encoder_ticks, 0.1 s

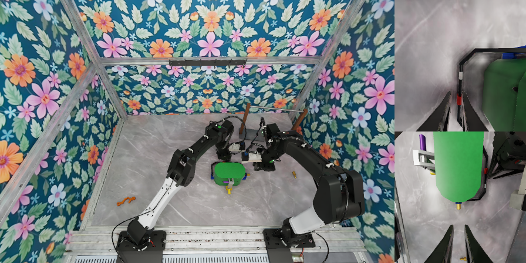R joints 10 89 69 -65 -17 -78, 275 -205 129, 2 29 -96, 100 -3 1, 20. L joints -40 157 150 -74 22 48, 379 -99 33, -13 -39 -91, -99 3 13, 18. Camera -114 71 888, 63 0 -78, -2 -100 -1
2164,3059,2834,1310,1853,1166,20,1597,3835,3760,1210,2304,2592,18

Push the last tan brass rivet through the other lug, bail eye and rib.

2164,3059,2834,1310,1853,1166,19,1598,3849,3781,1194,2314,2593,18
